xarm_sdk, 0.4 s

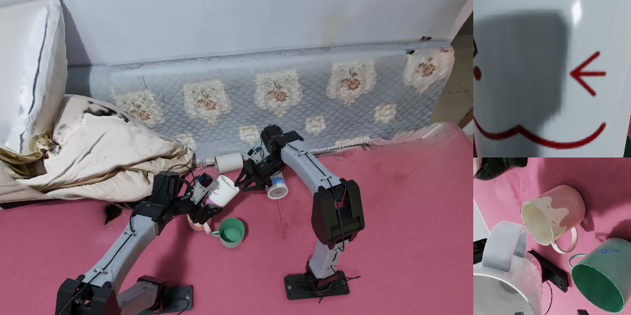R 292 -37 216, -17 76 -63, -15 -65 -74, 35. L 251 55 198, 27 -77 -58, -88 -44 18, 66. Camera -103 -8 952, 57 -3 -82, -9 -100 -3
right.set_servo_cartesian([292.3, -37.4, 215.5, -130.3, 13.2, 1.8])
right.set_gripper_position(322)
left.set_servo_cartesian([250.9, 55.3, 198.2, 162.4, -52.6, -49.1])
left.set_gripper_position(610)

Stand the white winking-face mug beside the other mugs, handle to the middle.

right.set_servo_cartesian([286.5, -26.3, 218.2, -129.9, 12.0, 1.3])
right.set_gripper_position(331)
left.set_servo_cartesian([250.8, 55.3, 198.1, 162.5, -52.6, -49.1])
left.set_gripper_position(230)
